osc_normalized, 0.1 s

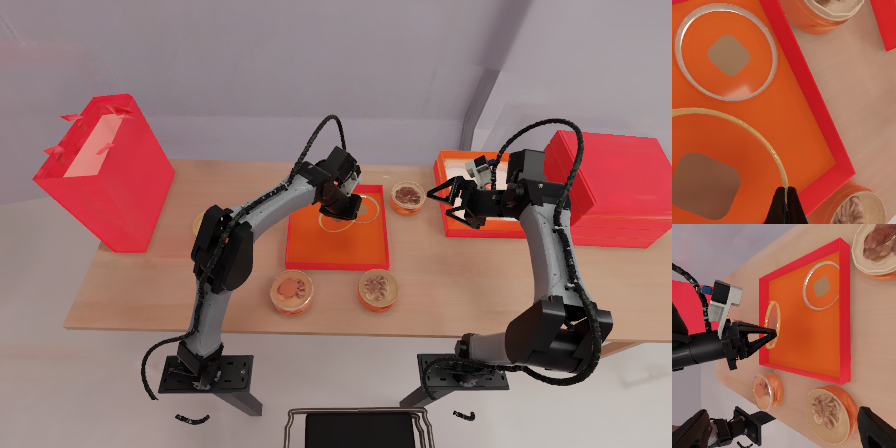R 313 -241 269, 45 67 -59, 0 -66 -75, 92. L 375 -48 132, 19 -48 -86, -46 -82 35, 3. Camera -177 27 909, 56 -3 -83, -1 -100 3

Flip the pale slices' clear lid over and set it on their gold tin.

[0.000, 0.000, 0.000, 0.000, 0.000, 0.000, -0.99, -0.001, 0.027, 0.041, -0.092, 0.053, 0.040, 1.00]
